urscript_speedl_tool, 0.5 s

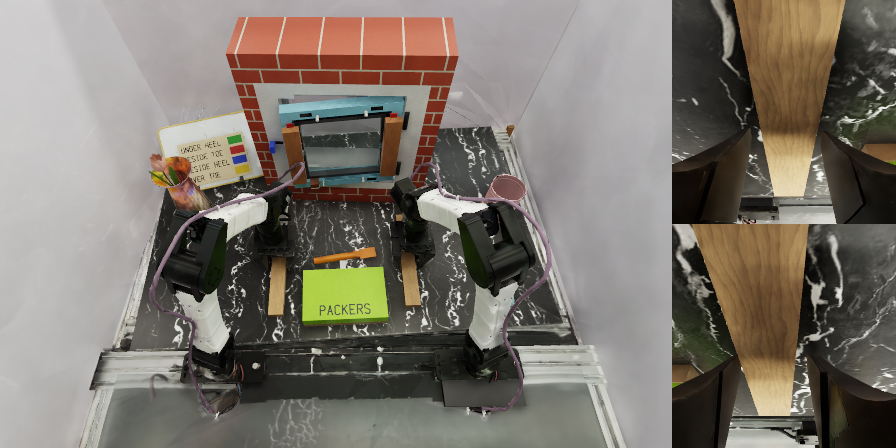R 171 946 453, -1 100 0, 100 1 1, 55. L -196 944 450, 0 100 0, 100 0 2, 56. Camera 964, -3 85 52, 100 4 0

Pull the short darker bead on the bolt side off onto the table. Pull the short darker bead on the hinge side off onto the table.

speedl(in_tool([0.014, -0.007, -0.100, 0.00, 0.18, 0.00]), a=5) # right
rq_move(28) # right
speedl(in_tool([0.011, 0.009, -0.097, 0.00, 0.19, 0.01]), a=5) # left
rq_move(28) # left
